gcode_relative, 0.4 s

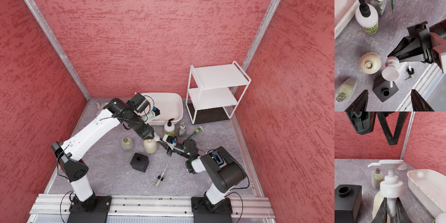R 282 -38 169, 42 91 -1, 89 -41 19, 12. L 276 13 257, 9 -38 -92, -77 -62 18, 61. Camera -110 -89 898, 64 1 -77, 1 -100 0

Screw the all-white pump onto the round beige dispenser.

T1 G91 G1 X0.8 Y-0.4 Z-0.7 A0.0 B0.1 C-0.2 S5.8
T2 G91 G1 X0.0 Y1.0 Z-0.4 A0.1 B-0.3 C0.4 S59.8
